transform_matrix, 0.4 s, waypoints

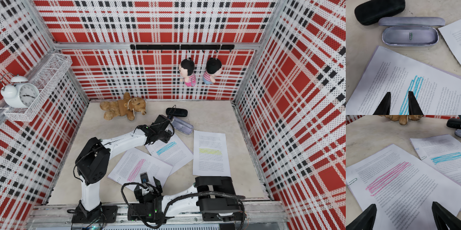R 125 65 76, 83 30 -48, 34 -94 0, 79. L 393 -34 108, 54 -31 -78, -53 -85 -3, 25. Camera -112 -52 899, 63 -2 -78, -2 -100 1
right matrix: 0.448 0.339 0.828 0.125 0.162 -0.941 0.297 0.065 0.879 0.001 -0.476 0.076; gripper: 0.079
left matrix: 0.655 -0.532 0.536 0.393 -0.431 -0.846 -0.314 -0.034 0.621 -0.026 -0.784 0.108; gripper: 0.025

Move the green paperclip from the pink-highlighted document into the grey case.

right matrix: 0.448 0.337 0.828 0.126 0.162 -0.942 0.296 0.065 0.879 0.001 -0.476 0.076; gripper: 0.078
left matrix: 0.840 -0.470 0.269 0.268 -0.456 -0.882 -0.119 0.102 0.293 -0.023 -0.956 0.079
